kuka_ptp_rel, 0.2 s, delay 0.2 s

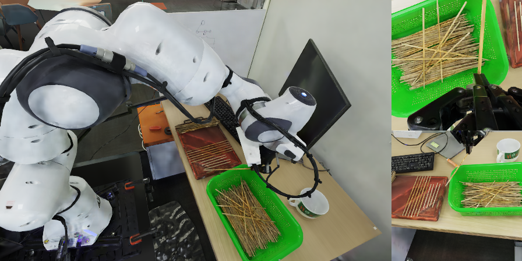R joints -10 19 4 -110 0 128 5, 606 -53 275, -4 5 -100, 22 98 4, 3. Camera 249 -327 875, 25 62 -74, 95 -31 6

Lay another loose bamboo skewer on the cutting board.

PTP_REL {A1 0.15, A2 -0.35, A3 0.09, A4 0.06, A5 0.10, A6 -0.40, A7 -0.84}
GRIP(0.0)
